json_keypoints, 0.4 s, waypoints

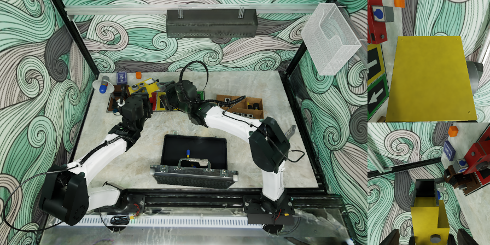R 412 141 241, 66 70 -27, -29 -10 -95, 58. L 394 207 236, 96 -3 -27, 27 7 96, 53. Camera -136 26 888, 52 2 -85, 1 -100 -2
{"right": {"points": [333.0, 57.3, 273.8, 423.7, 144.9, 278.5, 401.3, 137.3, 204.1]}, "left": {"points": [278.9, 210.5, 268.6, 404.3, 209.2, 271.6, 384.5, 204.3, 201.2]}}

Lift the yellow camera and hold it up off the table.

{"right": {"points": [339.0, 56.8, 275.3, 423.8, 150.1, 282.7, 401.9, 142.9, 207.7]}, "left": {"points": [279.2, 210.4, 268.0, 402.3, 208.5, 262.5, 387.0, 204.8, 208.6]}}
